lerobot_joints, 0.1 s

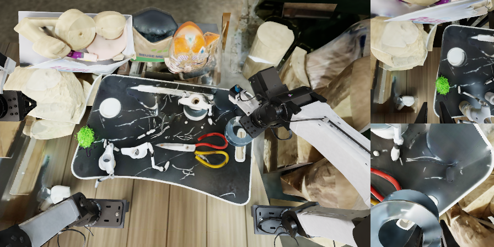R joints 22 91 64 -52 -3 -17, 287 -181 85, 16 12 -98, 64 -77 1, 23. L joints 29 76 82 -72 14 26, 271 416 238, 45 -1 -89, 0 -100 1, 17. Camera 68 -5 712, 32 4 -95, 4 -100 -3
{"right_j1.pos": 22.4, "right_j2.pos": 90.6, "right_j3.pos": 63.5, "right_j4.pos": -52.0, "right_j5.pos": -3.0, "right_j6.pos": -17.5, "right_grip.pos": 25, "left_j1.pos": 29.3, "left_j2.pos": 75.8, "left_j3.pos": 81.7, "left_j4.pos": -72.4, "left_j5.pos": 13.6, "left_j6.pos": 26.3, "left_grip.pos": 18}

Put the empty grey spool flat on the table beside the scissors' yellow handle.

{"right_j1.pos": 30.9, "right_j2.pos": 76.9, "right_j3.pos": 49.0, "right_j4.pos": -51.1, "right_j5.pos": -2.4, "right_j6.pos": -14.5, "right_grip.pos": 8, "left_j1.pos": 29.3, "left_j2.pos": 75.8, "left_j3.pos": 81.7, "left_j4.pos": -72.4, "left_j5.pos": 13.6, "left_j6.pos": 26.3, "left_grip.pos": 18}
